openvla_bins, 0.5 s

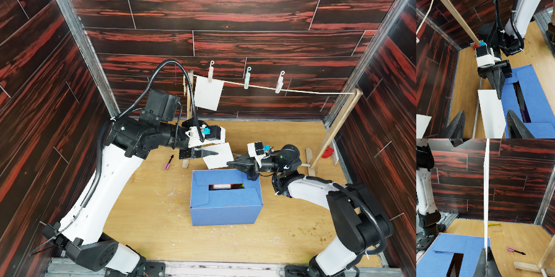R 74 82 735, -100 -3 -8, -2 -81 58, 1. L 16 16 608, 82 17 55, -5 97 -23, 49. Camera 893, 0 -63 -78

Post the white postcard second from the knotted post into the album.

128 128 128 127 128 127 0 128 128 127 128 129 129 141
